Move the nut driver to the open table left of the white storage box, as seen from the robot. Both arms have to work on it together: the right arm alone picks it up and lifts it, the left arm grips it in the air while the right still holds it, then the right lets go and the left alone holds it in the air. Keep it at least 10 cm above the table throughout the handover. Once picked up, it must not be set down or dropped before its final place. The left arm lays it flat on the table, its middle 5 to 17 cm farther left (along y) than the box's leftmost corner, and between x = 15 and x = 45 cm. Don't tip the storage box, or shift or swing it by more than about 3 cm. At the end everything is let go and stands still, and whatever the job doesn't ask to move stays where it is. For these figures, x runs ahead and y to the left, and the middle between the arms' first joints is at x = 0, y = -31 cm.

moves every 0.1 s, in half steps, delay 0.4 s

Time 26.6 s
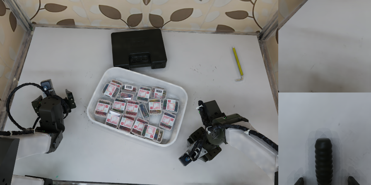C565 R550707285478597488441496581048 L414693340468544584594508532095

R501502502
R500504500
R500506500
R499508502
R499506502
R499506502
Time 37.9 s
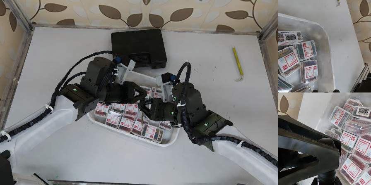C565 R498664316425552541564574524016 L504661325582553522558426466017

R498490501
R498492501
R498490501
R498492501
R498492501
R498492501
R498492501
R498492501
R498494501
R498494501
R498494501
R498494501
R498494501
R498494501
R498496501
R498496501
R498496501
R498496501
R498496501
R498496501
R498496501
R498496501
R498496501501500502533
R498496501501500502533
R499498502500500500525
R502504501 L502498499
R501504502 L502498499
R503506503 L502498499
R511500497 L502498499
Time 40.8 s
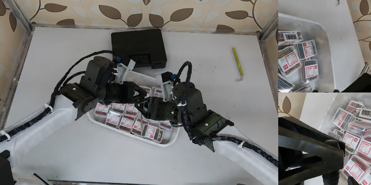C565 R498662316424551541562574525047 L504662325582554522558426465017

R521494494 L502498499
R543482481 L485496500
R565476471 L466494501
R581478463497504495500 L424490505498498508490
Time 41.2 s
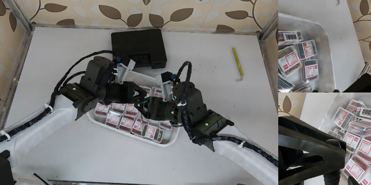C565 R498662316424551540562574525047 L504662325582554521558426466017

R588500455489502488500 L388478511499494512490
R577530451480500484500 L355462518498490527490
R566552453474498482500 L346454515496492536490
R549560460472498481500 L342458512493494546490
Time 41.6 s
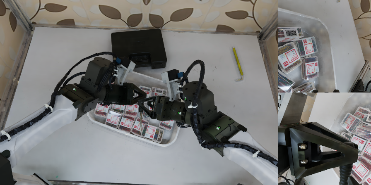C565 R505647313421540546557576532047 L498665324580558518560426469017

R539558467475498484500 L332480503487494552490
R526558476477500485500 L326510497478492560490
R520558483477500487500 L322532496473492563490
R516558488479500488500 L324548497473492565490
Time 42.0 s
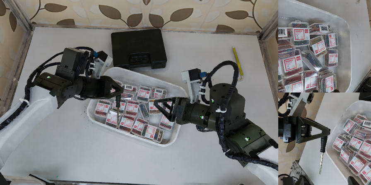C565 R513643309421541546558575532047 L478658329571567522571434474017

R515556490481502488500 L324552497475492566490
R513556491481502488500 L336568498477492564490
R513556491481502488500 L343582502479492565490
R513556491481502488500 L366598503480492563490
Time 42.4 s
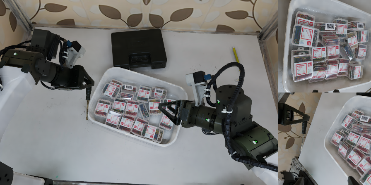C565 R515643307421543544558575531047 L453660332549585519587453485017

R513556491481502488500 L384610506482490561490
R513556491481502488500 L409616505488492549490
R513556491481502488500 L424612511495492538490
R512554493482502489500 L441600516503494526490
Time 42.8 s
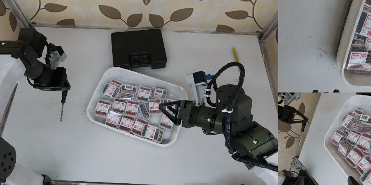C565 R515643307421543544558575531047 L431672333523597509597478492017

R512554493482502489500 L452588521507494519490
R512552493482502489500 L461576520509494513490
R512550495484502489500 L467568520507496510490
R510548495484502489500 L472556517508496509490
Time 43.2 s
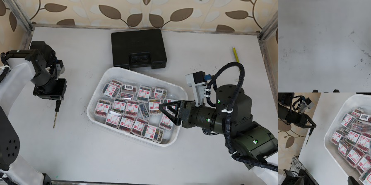C565 R515644306421544543558575531047 L423691331506600499600494494017

R510546495484504491500 L473548515506496508490
R510546495484504491500 L474536511506494508490
R509546496484504491500 L474526509504494507490
R509546496484504491500 L475516507504494509490
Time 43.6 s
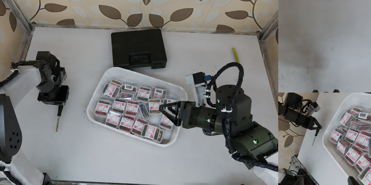C565 R515644306421544543559575531047 L421703332504600501600497494017

R509546496484504491500 L476508503502494509490
R509546496484504491500 L476508503502494509490
R509546496484504491500 L476508503502494509490
R509544496486504492500 L476508503502494509490
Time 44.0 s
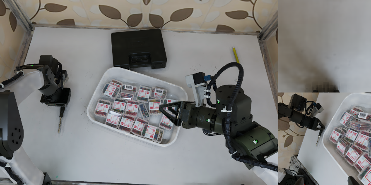C565 R515644306421545543559575530047 L421708333503600502600497494017

R509538498488504492500 L476508503502494509490
R507530498491502495500 L476508503502494509490
R506520500495502496500 L476508503502494509490
R506518502 L476508503502494509490
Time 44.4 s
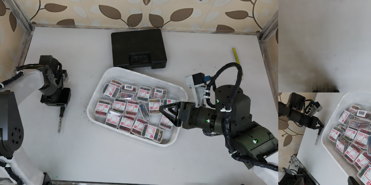C565 R516647306422548541560575528047 L421708333503600502600497494017

R504518499 L476508503502494509490
R504518499 L476508503502494509490
R504518499 L476508503502494509490
R504518499 L476508503502494509490
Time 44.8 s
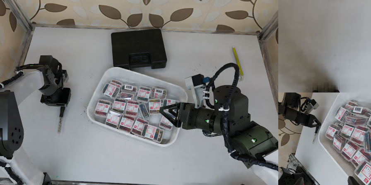C565 R516648306423549541561575526047 L421708333503600502600497494017

R504518499 L476508503502494509490
R504518499 L476508503502494509490
R502518499 L476508503502494509490
R502514501 L476508503502494509490
R502510501 L476508503502494509490
R502506501 L476508503502494509490
R502506501 L476508503502494509490
R500506500 L476508503502494509490
R500506500 L476508503502494509490
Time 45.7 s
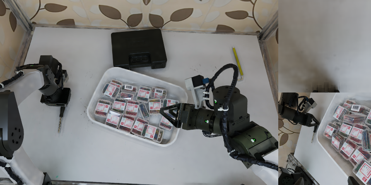C565 R516649305423550541562575525047 L421708333503600502600497494017

R500504500 L476508503502494509490
R502504501 L476508503502494509490
R500506500 L476508503502494509490
R500506500 L489504501501498504536
R500506500 L500500500500500500536
R500504500 L498494499499500502527
R500504500 L488488499
L484470497498496506500
L483452501501496504500
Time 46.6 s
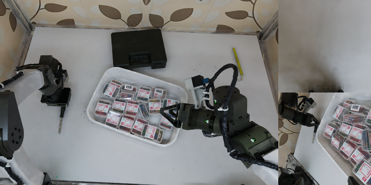C565 R516650305423550541562575525047 L422707334505600503600495493051

L483424501501496504500
L484402497503496505500
L483386493503496505500
L484382485503496505500
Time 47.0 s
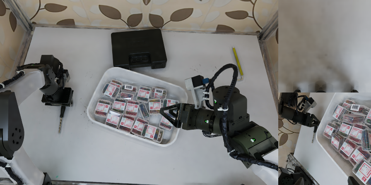C565 R516650305424550541562574525047 L423706333505600502600495493051

L483398478498496506500
L485416473496496505500
L483438472494496505500
L483450474496496505500
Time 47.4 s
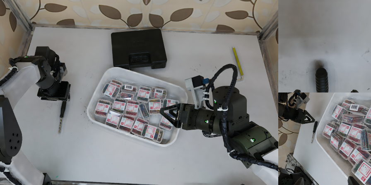C565 R517650306424550541562574525047 L423691335505600505600495493051

L484462483498496506500
L484468489501496504500
L483472495503496505500
L482474497505496506500
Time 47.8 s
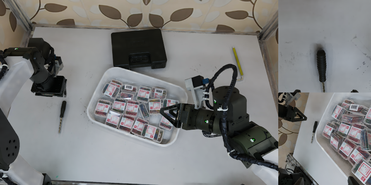C565 R517650306424550541562574524047 L423684333505600502600495493051

L484476497505496506500
L484476499507496506500
L484476499507496506500
L484476499505496506500
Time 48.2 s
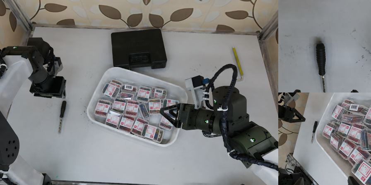C565 R517650306424550541562574524047 L423683332505600500600495493051

L484476499505496506500
L484476499505496506500
L484476499507496506500
L484476499507496506500
L485478500505496504500
L485482500505496504500
L485486500503496505500
L484486499503496505500
L485486500503496505500
L485486500503496505500
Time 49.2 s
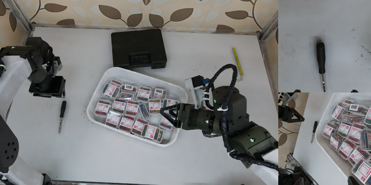C565 R517650306424550541562574525047 L423682331505600501600495493051

L485486502503496505500
L485486502503496505500
L485486502503496503500
L485486500503496503500
L485488500503496505500
L485488500503496505500
L485488500503498505500
L485488500503496505500
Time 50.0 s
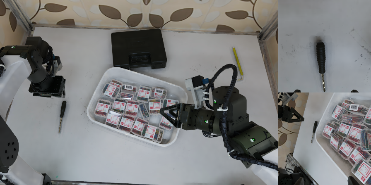C565 R517650306424550541562574525048 L422682332505600501600495493051

L485488500503496505500
L485488500503496505500
L485488500503496505500
L485488500503496505500
L487488500
L490488499
L494492500
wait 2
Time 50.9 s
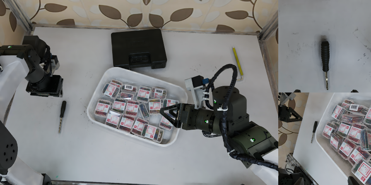C565 R517650306424550541562574525048 L421680332503600503600497494051

done
